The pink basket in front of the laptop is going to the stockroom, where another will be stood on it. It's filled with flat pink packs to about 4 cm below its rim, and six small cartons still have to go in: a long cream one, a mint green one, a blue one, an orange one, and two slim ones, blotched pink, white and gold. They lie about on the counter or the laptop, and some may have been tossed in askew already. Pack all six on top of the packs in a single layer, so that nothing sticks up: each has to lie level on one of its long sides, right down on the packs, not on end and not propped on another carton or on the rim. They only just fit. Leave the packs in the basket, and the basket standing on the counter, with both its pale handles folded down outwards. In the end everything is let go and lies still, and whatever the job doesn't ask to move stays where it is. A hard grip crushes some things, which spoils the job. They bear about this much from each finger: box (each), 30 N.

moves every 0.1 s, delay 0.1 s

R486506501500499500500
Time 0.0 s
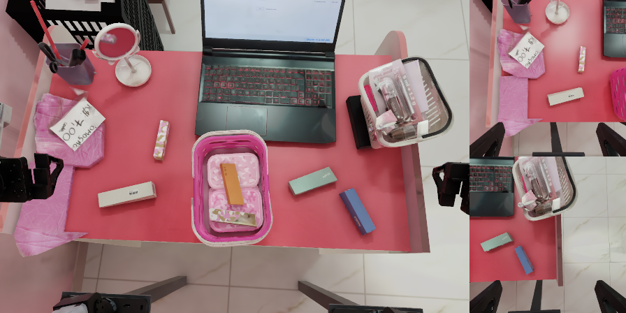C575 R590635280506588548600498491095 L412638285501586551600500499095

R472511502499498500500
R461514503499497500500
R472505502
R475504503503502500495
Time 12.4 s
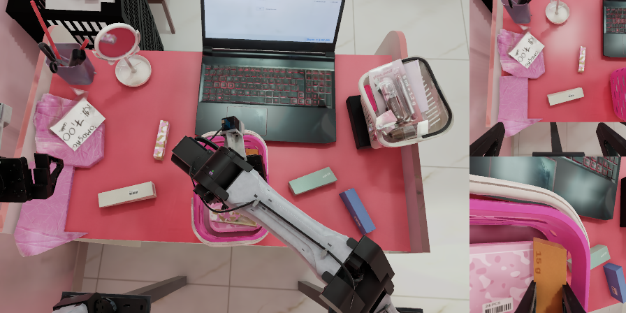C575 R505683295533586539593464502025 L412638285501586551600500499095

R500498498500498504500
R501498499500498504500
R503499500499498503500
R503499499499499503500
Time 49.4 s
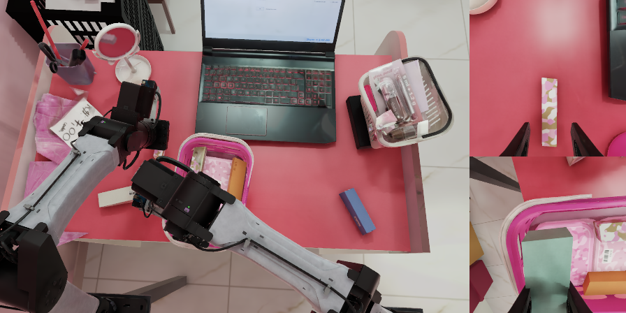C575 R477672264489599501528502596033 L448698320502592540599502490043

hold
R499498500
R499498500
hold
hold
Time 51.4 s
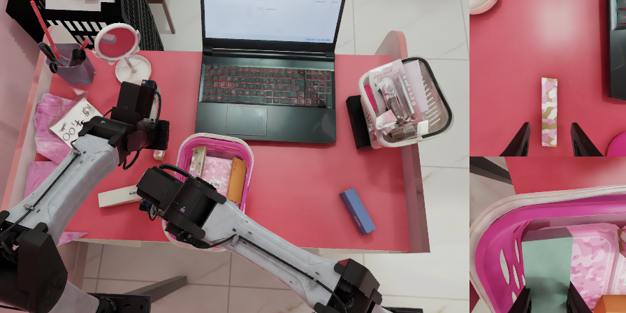C575 R477684264493600500527502596033 L448698320502592540599502490043

R499496498502500504500
R499498497502500504500
R499498497502500503500
R498499496502499503500
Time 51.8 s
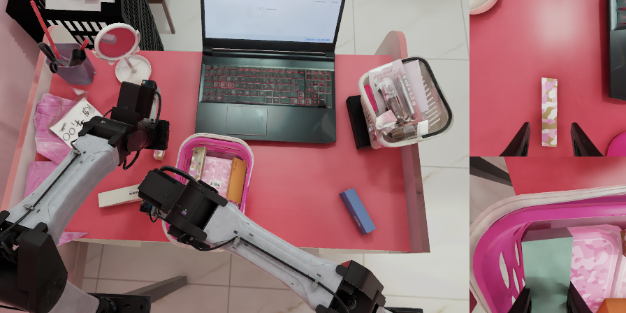C575 R477684264492600501528501596033 L448698320502592540599502490043

R497499494
R497499494
R498499495
R499499495
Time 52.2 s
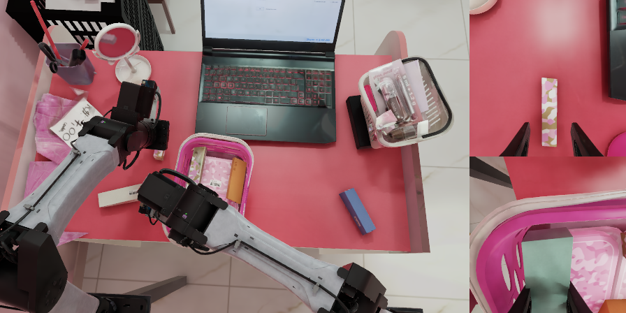C575 R476684263491600503527500596033 L448698320502592540599502490043

R500499496
R500499496
R500499496
R500499496
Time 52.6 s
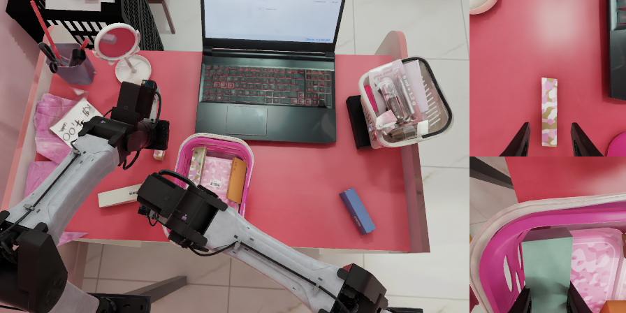C575 R476684263490599503527500596033 L448698320502592540599502490043

R500499497
R500499497
R500499497
R500499497
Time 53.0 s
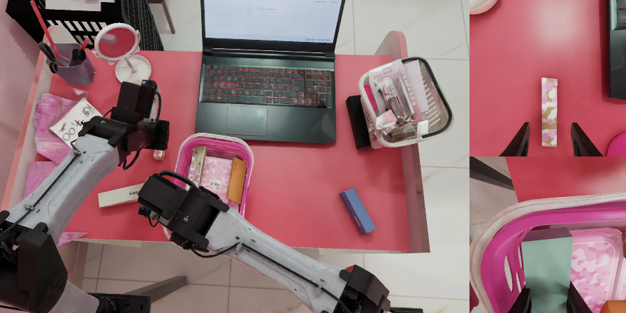C575 R476684263490599504527499596033 L448698320502592540599502490043

R500500497
R501500498
hold
hold
hold
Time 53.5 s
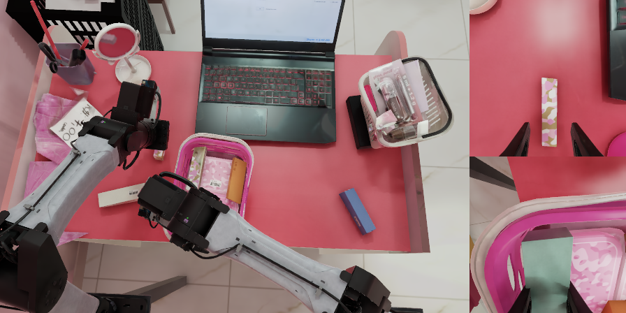C575 R476684262489599503527500596033 L448698320502592540599502490043

hold
R500500498 L500514500
R499500497 L499528500
R499500497499501500514 L499535501
R499499498499501500507 L500533502
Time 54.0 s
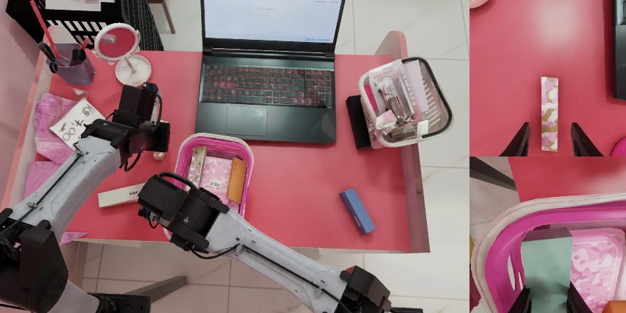C575 R476684262489599502527501596037 L448704319502593537599502490043

L501520506503500499495
R500498501 L502509509504500499495
R501491503 L502502509504500499500
R501483503 L501501507503500499500
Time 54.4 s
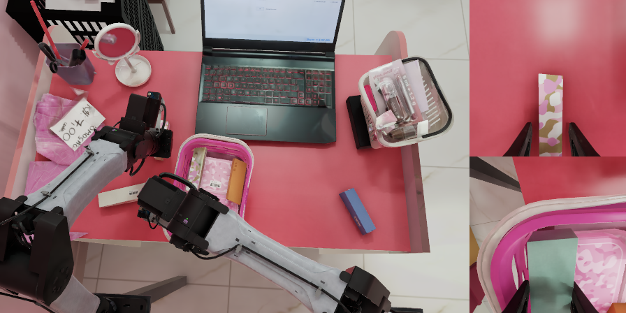C575 R476684261489599501527502596040 L448710319502592538599502490039

R509471501 L501500504
R516464500 L500500503
R521465499 L500501502
R532471504503505501500 L500501502501500500495
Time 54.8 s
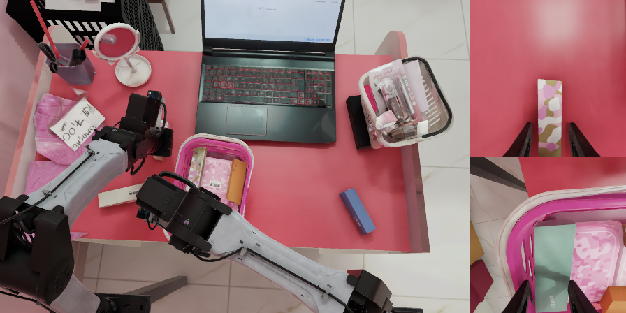C575 R478679260490599500527503596040 L448709320502592539599502490039

R539479510505509504500 L499501501501500500495
R547490513505513506500 L499501500500500500493
R531494518506511505500 L499501500500500500493
R524496521507512507500 L499500500500500500493
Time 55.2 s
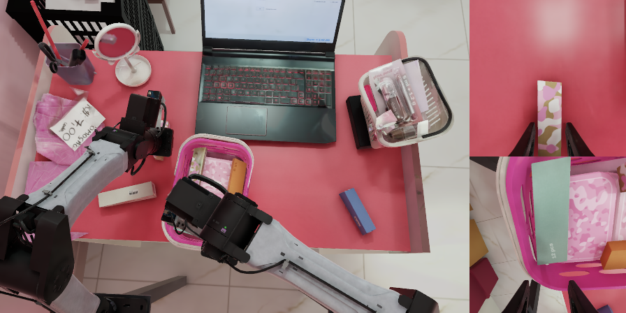C575 R494673258489599500535504594040 L448710320502592540599502490029

R524498522508513508500 L500500500500500500493
R536501519507515507500 L499500500500500500493
R526495520507512506500 L499500500500500500493
R524493523509512507500 L499500500500500500493
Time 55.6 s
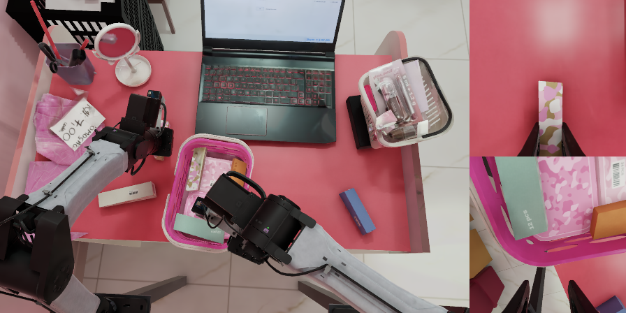C575 R504674260484599504546503589040 L448710320502592540599502490022

R526499522509512507500 L500500500500500500495
R538506519508514506500 L500500500500500500495
R528500519507512505500 L500500500500500500506
R524500521509512505504
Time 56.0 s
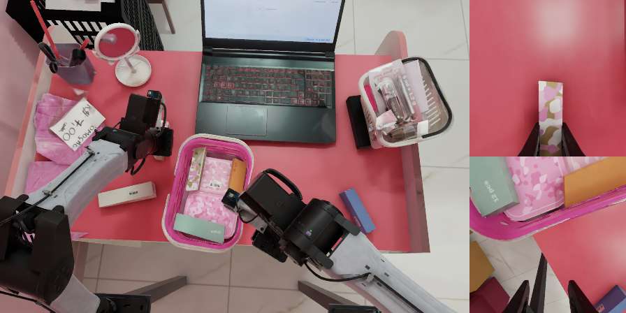C575 R516675262481598510556503583040 L448710320502592540599502490021

R525504521510512505500
R536511520509514504500
R528505520508511503500
R526502522510511504500
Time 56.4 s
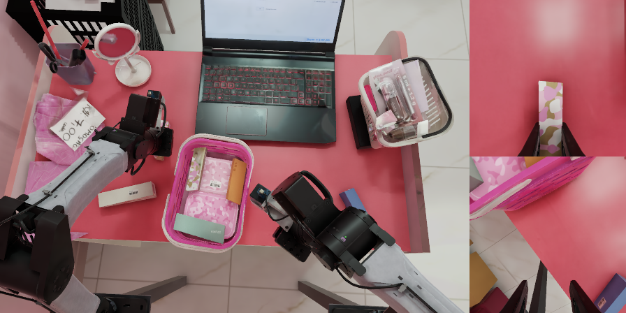C575 R524678263479597515564502577043 L448710320502592540599502490021

R528505522510511504500
R538510520510513504500
R529504520509510503500
R527503520510509503500
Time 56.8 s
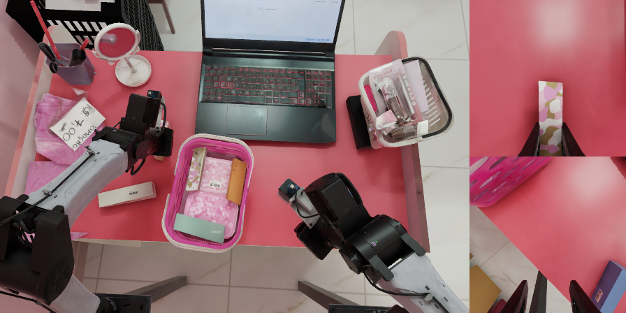C575 R536682265478595522575502567043 L448710320502592540599502490021

R529504521511509503500
R538509520510511503500
R529504519509508501500
R528503520510507501505
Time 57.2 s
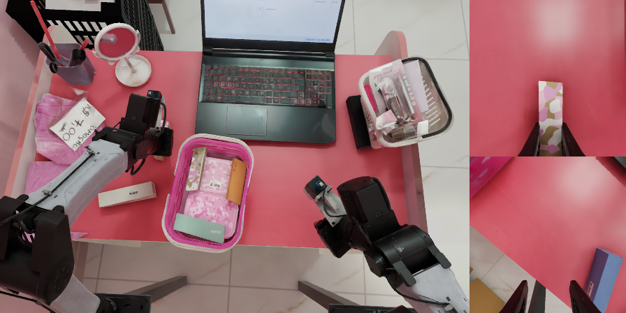C575 R547686267478593529582502557043 L448710320503592540599502490021

R531504520510508502505
R539507519510510502500
R531504518509508501500
R524501517509505501500
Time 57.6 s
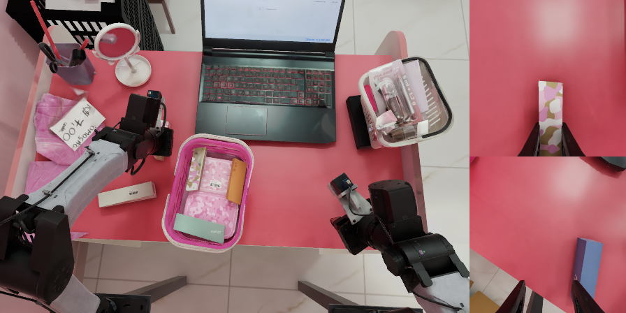C575 R555689269478591534587502549048 L448710320503592540599502490021

R522500517509504500500
R523501516509504500500
R521501515508504499500
R517499514507503499500
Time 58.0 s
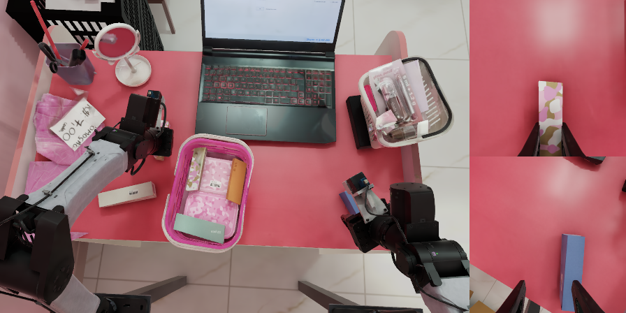C575 R562691271478589539590503544048 L448710320503592540599502490021

R515498513507503499500
R515498513506503499500
R514499512506503498500
R514499512506502498500
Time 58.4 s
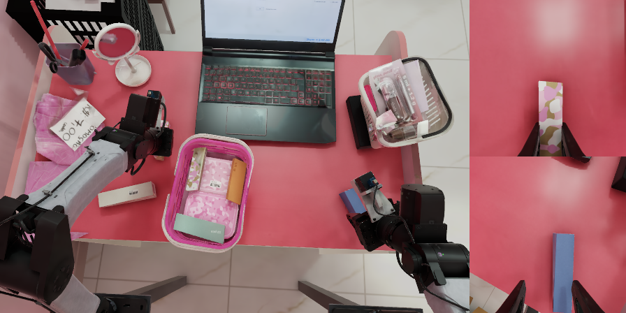C575 R565692272479588542591503541048 L448710320503592540599502490021

R514499511505502498500
R513498510505502498500
R510497510505501498500
R508498509504501498500
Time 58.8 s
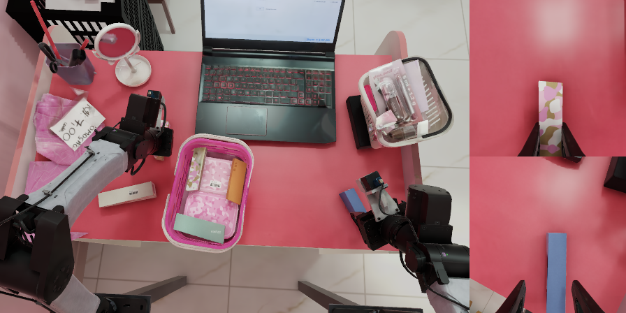C575 R567692272479588543592503540048 L448710320503592540599502490021

R507497509504501497500
R507497509504501497500
R507497509504501497500
R507498508503501497500
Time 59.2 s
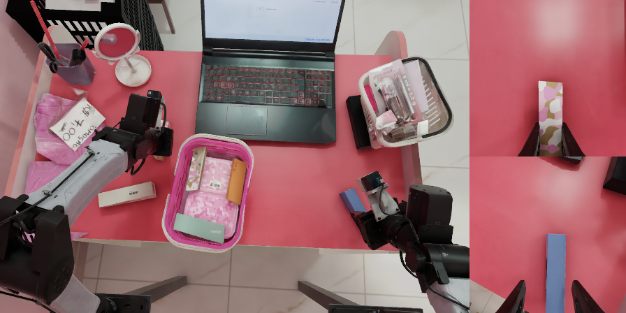C575 R567692273479587545592502540048 L448710320503592540599502490021

R506499505502501498500
R505500503
R503500502
R502501500
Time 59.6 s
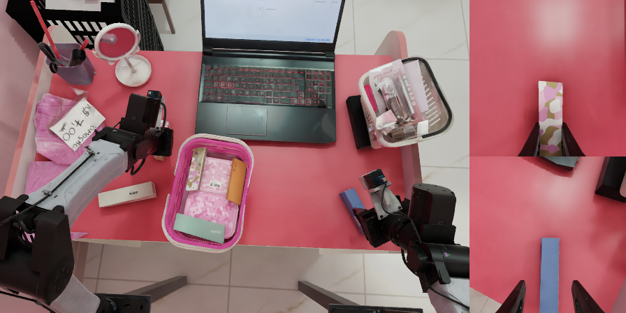C575 R568691274480586547592500539048 L448710320503592540599502490021

hold
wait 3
L500479500
L500458499
L505440495500500502500
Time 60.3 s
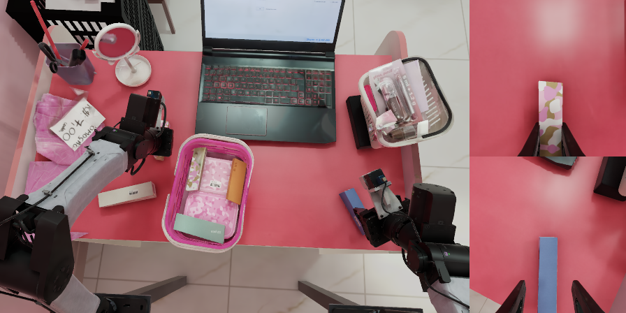C575 R568692274481586546592500539048 L448709320502593538599502490021

L512424492502501503500
L520421485503501504500
L524427476502500506500
L527438469500499508500
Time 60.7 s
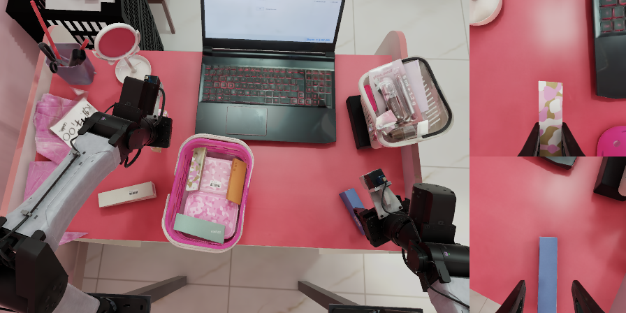C575 R568692274481586546592500539048 L454687319502591542599504487021

L525445466499498510500
L525461464500497511500
L524474464500496512500
L521485465501495512500
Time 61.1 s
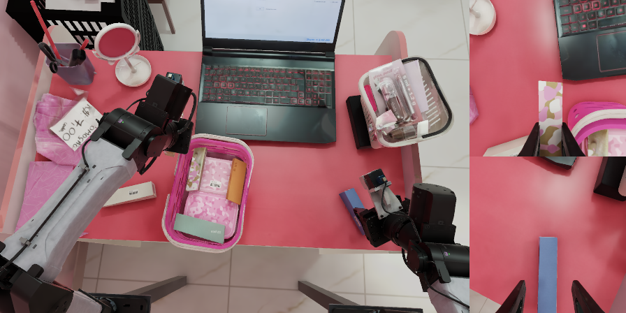C575 R568692274481586546592500539048 L464677312496591541598511483021

L522487469502495512500
L522488474504495511500
L520491478503495511500
L512493483503495509500
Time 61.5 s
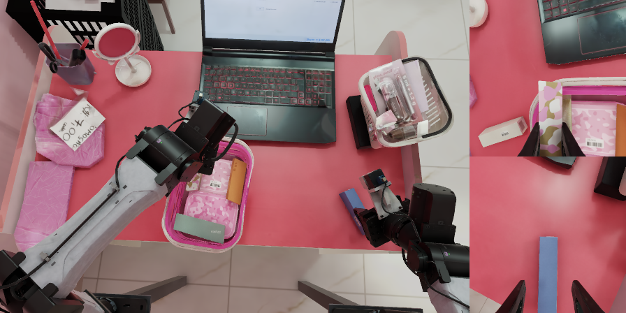C575 R568692274481587546592500539048 L475675302488590541596521482021

L508494487503494508500
L505494488503495508500
L507494490504496507500
L507495490503497506500
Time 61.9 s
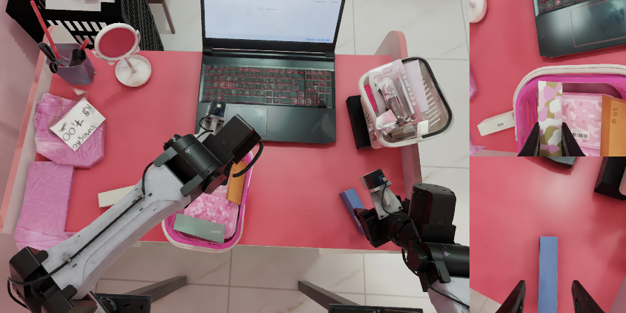C575 R568692274481587546592500539048 L480676297481589541595528484021

L505494492503497505500
L503493494503497505500
L503493494504497505500
L504493494504498505500
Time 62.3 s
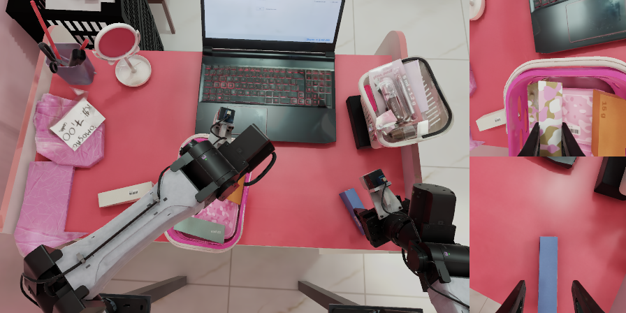C575 R568692274481587546592500539048 L482676295478588541594530485021

L504494493503498505500
L502493495503498504500
L499492498503498504500
L497491499503498503500
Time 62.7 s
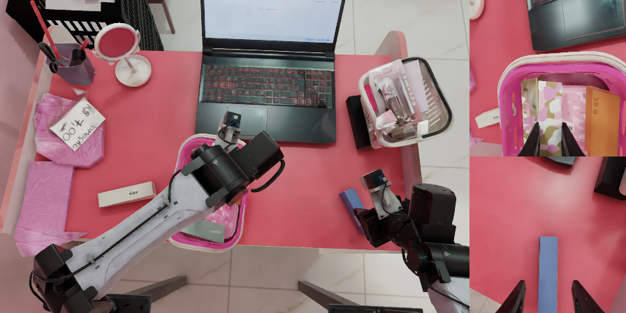C575 R568692274481587546592500539048 L484677293477588541594532485021

L497491499503499503500
L498492499503499503500
L498492499503499503500
L498493500503499502500
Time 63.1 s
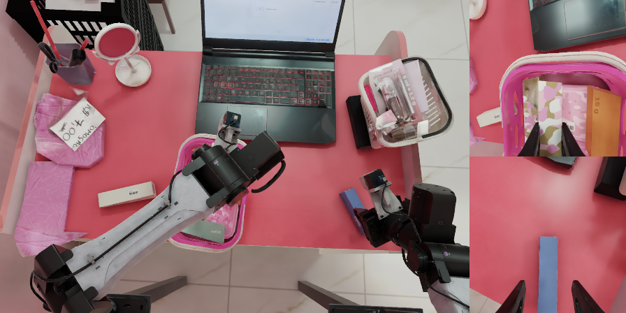C575 R568692274481587546592500539048 L484676293475587542593533486021

L498496500
L498499500
hold
hold
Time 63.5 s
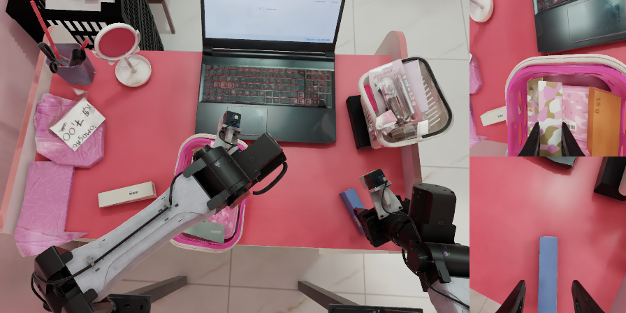C575 R568692274481586546592500539048 L484675294474586544593534487021

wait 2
L500503499
L500506498
L499509498
L498511498
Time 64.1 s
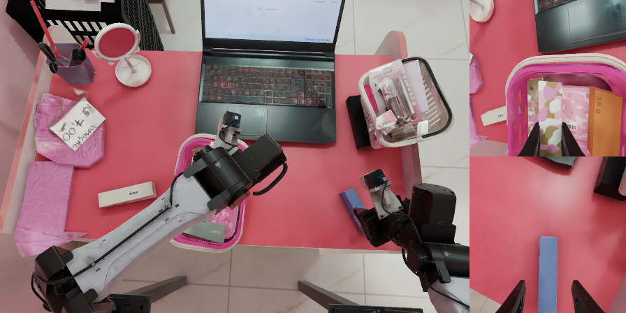C575 R568692274481586546592500539048 L483676293473586544593535487021

L499508499
L500507500
L501507500
L501508500
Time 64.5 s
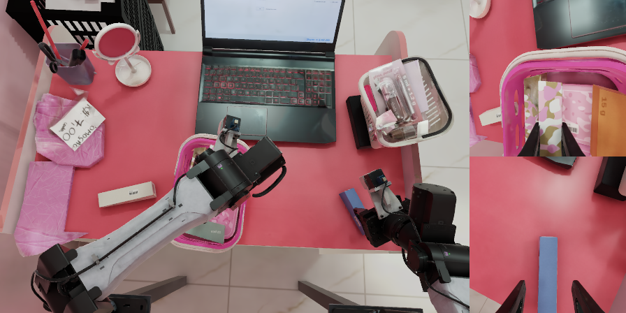C575 R568692274481586546592500539048 L483679293473586543592536487021

L501508500
L501508501
L501505501
L501505501
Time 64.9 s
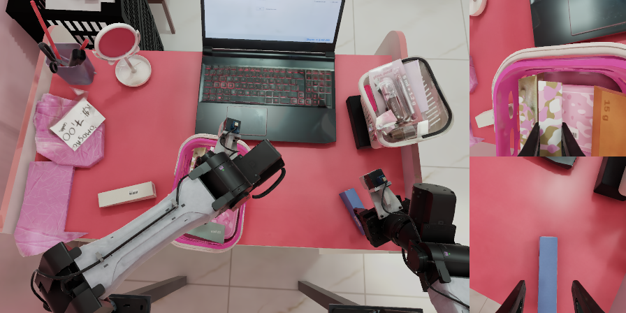C575 R568692274481586546592500539048 L483682293472586543592536487021

L501505501
L500508500
L500509500
L500509500
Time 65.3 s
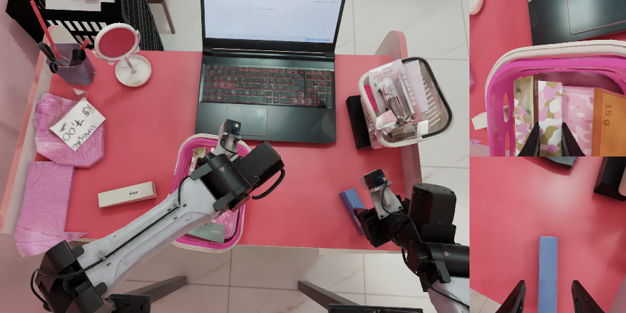C575 R568692274480586546592500539048 L483684293473586543592536487021

L500508501
L501505501
L498503503
L496502504
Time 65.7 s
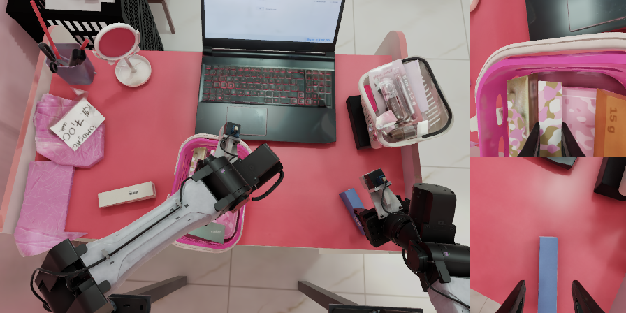C575 R568692274480586546592500539048 L483686293473586543593536487021

L494502504
L495500503
L495500502
L495500502
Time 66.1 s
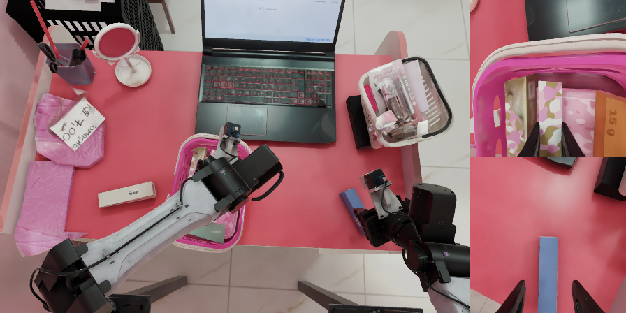C575 R568692274480586546592500539048 L483687293473586544593535487021

L495500502
L495500502
L496500502
L496500502
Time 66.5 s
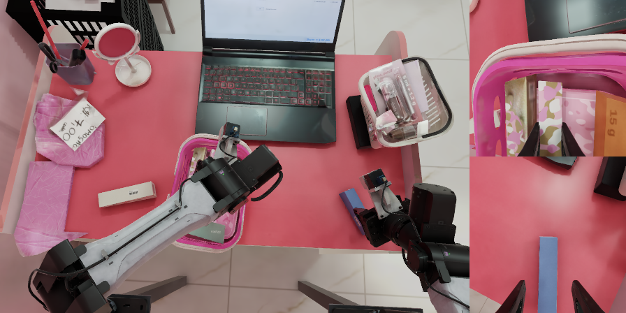C575 R568692274480586546592500539048 L483687293474586544593535487021

L497500501
hold
hold
hold
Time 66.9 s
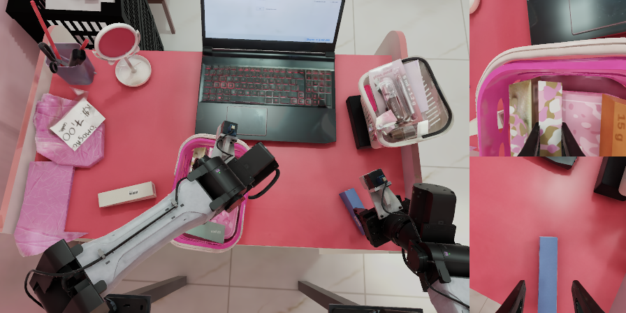C575 R568692274480586546592500539048 L482687294474586545593535487021

hold
R499513501 L500500499499500500514
R498527502 L500500499499500500507
R499534502 L501499498
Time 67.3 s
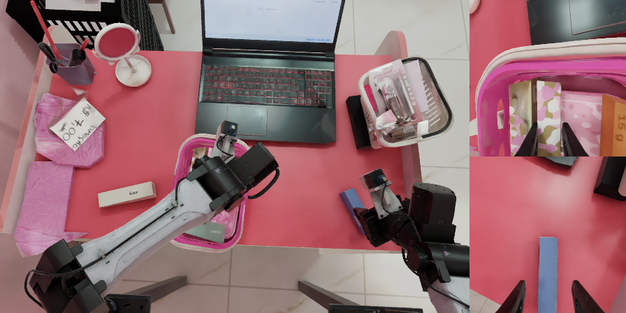C575 R568693275480586547592500539048 L482687294474586544593535487032

R499536500 L501498498
R500523502502501499495 L504491498
R500514505504501499495 L507484498
R500508504503501499495 L509470498
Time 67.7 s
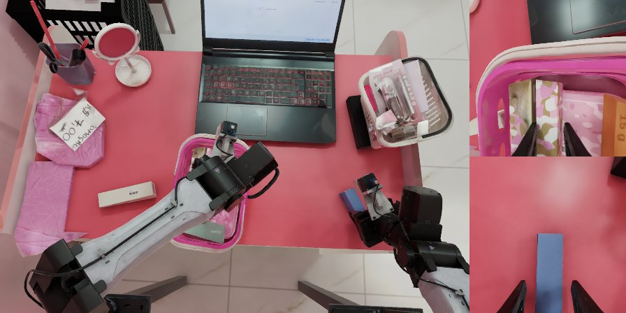C575 R568702274480587545592501539045 L481686294473586544593535487029

R500506501 L511460498
R500506498 L508469497
R500506497 L492483493498507500500
R500506496 L477496489497515500500
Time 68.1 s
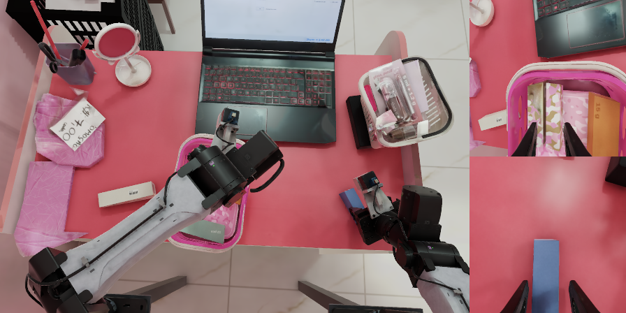C575 R568702276481586547592500539042 L484674295477586546594532487029

R500506496499500499495 L468499489496522498505
R500506496499500499495 L471490496499525492505
R500504497499500499493 L477489502501527490506
R500502499500500500493 L482495502500530491500
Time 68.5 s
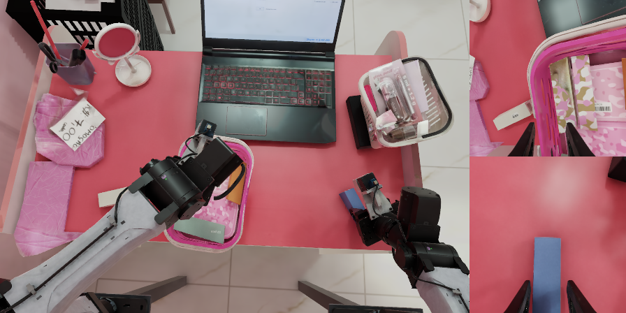C575 R568703275481587546592500539036 L468674289487589544590529468034

R500501500500500500493 L483500502499531492500
R500501500500500500493 L483501501499532492500
R500500500500500500493 L483500500498533492505
R500501500500500500493 L483498499498534492505
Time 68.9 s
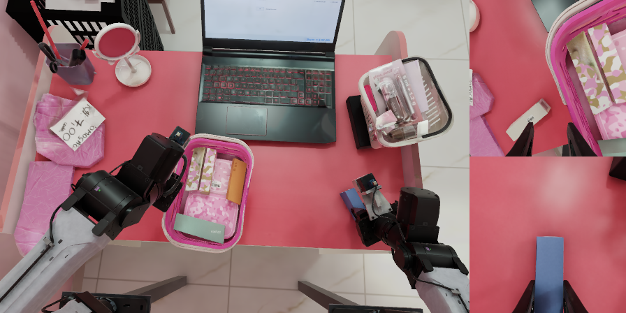C575 R568703275481586547592500539026 L456675287503591541581522446038

R500500500500500500493 L483502499498534492506
R500500500500500500493 L482508497497535492500
R500500499500500500493 L484518495497534493506
R500500499500500500493 L486524495497533493500
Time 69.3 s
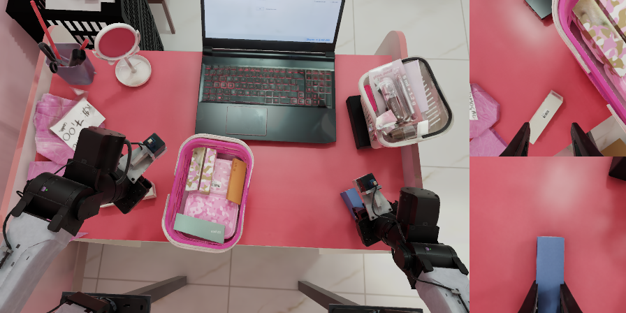C575 R568703275481586547592500538020 L444677286517593533567514427045

R500500499500500500495 L493522496498529494500
R500500499500500500495 L493521499499527493500
R500500500500500500506 L492522500499526493500
L490524500498523494500
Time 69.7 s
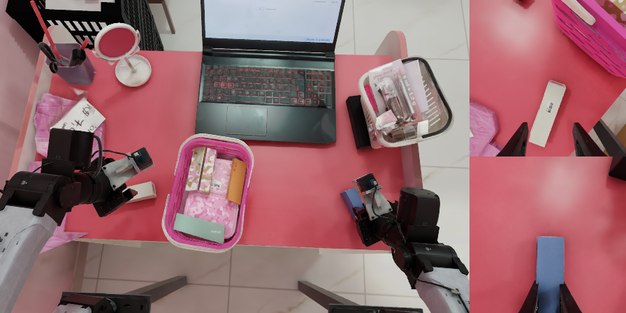C575 R568703275481586547592500538020 L437685283526594524550508414047

L497517500499518495500
L501513501500517494508
L501511501500515494508
L498513500499513494500
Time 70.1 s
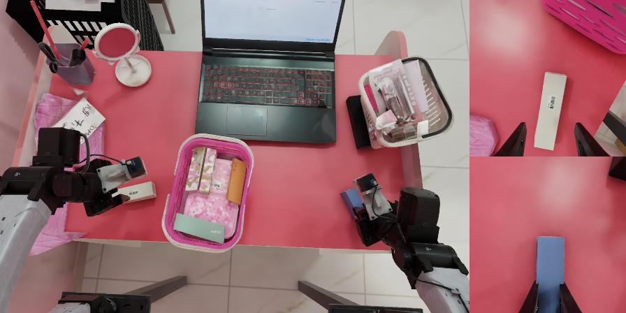C575 R568703275481586547592500538020 L433690283531593518537506407054

L499513499498511495500
L501511499498509495500
L503509499498508495500
L503508499498507495500
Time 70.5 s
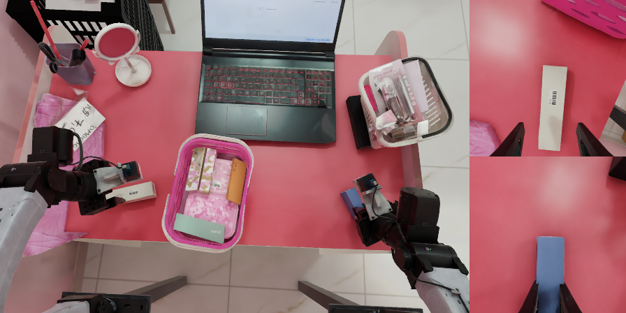C575 R568703275481586547592500538020 L430693282532593515530505405054

L502509499498507495500
L502509498497507495500
L504507498497505495500
L506505499498504495500
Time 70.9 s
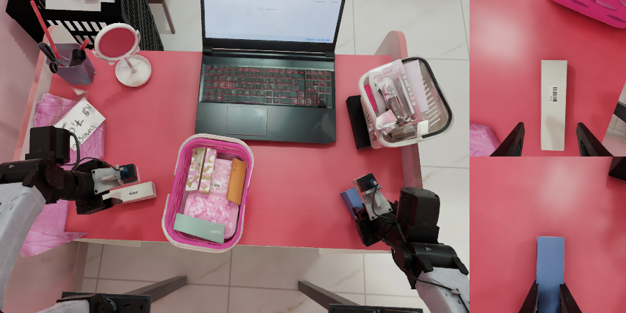C575 R568703275481586547592500538020 L428695282533593513525504403054

L508502500499502495500
L508502500499502495500
L507502500498501495500
L507502500498501495500
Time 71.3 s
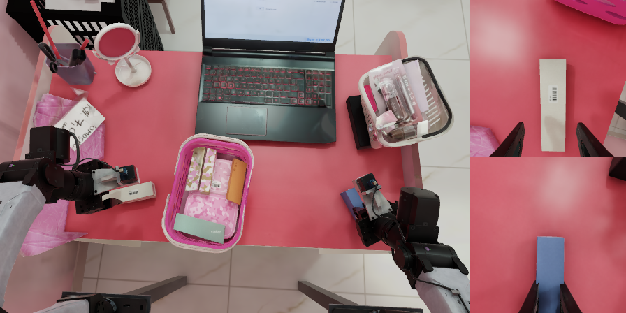C575 R568703275481586547592500538020 L428695282534593512523504403054

L506502500498501496500
L504500500
L503499501
L501499501
